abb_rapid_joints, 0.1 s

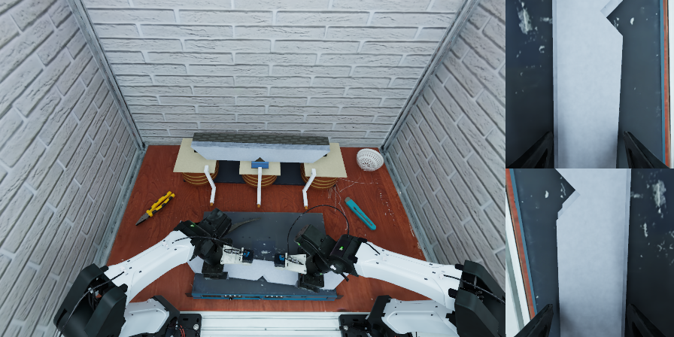R joints 53 73 41 -41 -9 -30, 132 -87 68, 5 33 -94, 99 -11 2, 70. L joints -35 73 42 -48 16 59, 157 135 69, -1 -34 -94, -99 10 -3, 70. Camera -118 64 890, 63 -1 -78, 0 -100 1
T_ROB_R: MoveAbsJ [52.9,72.8,41.2,-41.2,-8.8,-30.1], vmax, fine, tool0;
T_ROB_R: g_MoveTo 69.9;
T_ROB_L: MoveAbsJ [-35.1,72.7,41.6,-48.0,16.0,59.5], vmax, fine, tool0;
T_ROB_L: g_MoveTo 69.5;

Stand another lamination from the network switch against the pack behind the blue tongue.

T_ROB_R: MoveAbsJ [52.9,74.8,41.6,-41.5,-8.7,-30.2], vmax, fine, tool0;
T_ROB_R: g_MoveTo 69.2;
T_ROB_L: MoveAbsJ [-35.3,75.0,41.8,-48.0,15.6,59.3], vmax, fine, tool0;
T_ROB_L: g_MoveTo 69.3;
